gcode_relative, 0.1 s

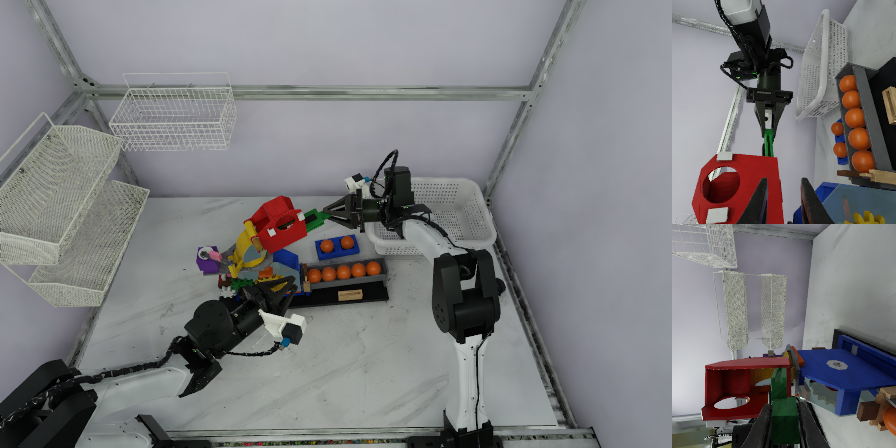R 485 -41 223, 7 98 -16, 8 -17 -98, 18. L 288 40 213, 69 -72 -2, -17 -14 -98, 22. Camera -120 -41 891, 65 -2 -76, -2 -100 1

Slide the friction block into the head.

T1 G91 G1 X-3.0 Y6.1 Z-1.6 A0.0 B0.0 C0.0 S0.0
T2 G91 G1 X0.0 Y0.0 Z0.0 A0.0 B0.0 C0.0 S20.9
